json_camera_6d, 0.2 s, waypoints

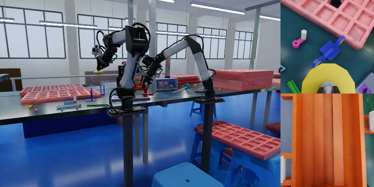R 18 -66 1354, -53 80 29, -15 -42 90, 68. L -273 -165 1165, -58 60 55, 51 -25 82, 9. Camera 288, 0 -98 -18
{"right": {"position": [0.018, -0.066, 1.354], "rotation": [-0.835, -0.433, -0.340, -0.148, -0.419, 0.896], "gripper": 0.068}, "left": {"position": [-0.273, -0.165, 1.165], "rotation": [-0.631, -0.759, 0.159, 0.510, -0.252, 0.822], "gripper": 0.009}}

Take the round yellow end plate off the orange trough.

{"right": {"position": [0.018, -0.066, 1.354], "rotation": [-0.835, -0.433, -0.340, -0.148, -0.418, 0.896], "gripper": 0.028}, "left": {"position": [-0.284, -0.159, 1.173], "rotation": [-0.568, -0.813, 0.130, 0.531, -0.241, 0.812], "gripper": 0.000}}
